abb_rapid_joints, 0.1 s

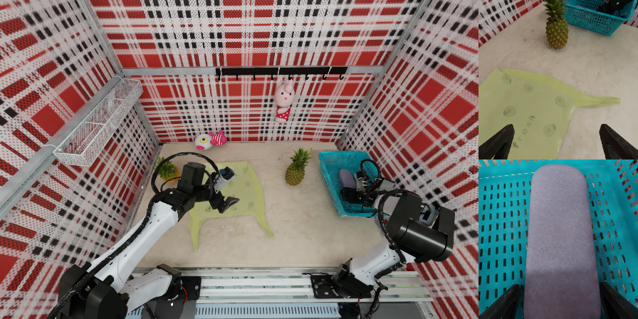R joints -34 103 49 3 -18 -21, 376 -494 21, 66 -8 -75, -11 -99 1, 81. L joints -22 70 54 -26 31 25, 286 93 205, 39 -72 -57, -88 -48 1, 92. Camera -53 57 795, 64 0 -77, -1 -100 -1
T_ROB_R: MoveAbsJ [-33.9,103.2,48.9,2.9,-17.6,-21.4], vmax, fine, tool0;
T_ROB_R: g_MoveTo 80.5;
T_ROB_L: MoveAbsJ [-22.2,70.4,53.8,-25.6,31.5,24.9], vmax, fine, tool0;
T_ROB_L: g_MoveTo 91.9;

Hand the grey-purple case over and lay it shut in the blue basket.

T_ROB_R: MoveAbsJ [-33.9,97.2,53.1,-7.2,-17.8,-21.7], vmax, fine, tool0;
T_ROB_R: g_MoveTo 81.3;
T_ROB_L: g_MoveTo 92.7;
